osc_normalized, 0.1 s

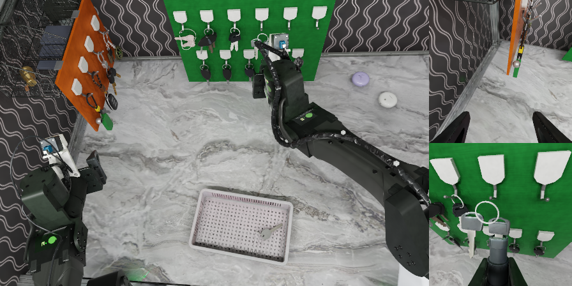R 521 -22 242, 94 18 -29, 16 -98 -11, 21. L 279 399 217, 86 28 -44, 31 -95 0, 68. Camera -3 -1 868, 44 13 -89, 7 -99 -11

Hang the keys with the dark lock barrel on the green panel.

[0.000, -0.002, 0.001, 0.000, 0.000, 0.000, 0.62, 0.000, 0.000, 0.000, 0.000, 0.000, 0.000, -0.49]
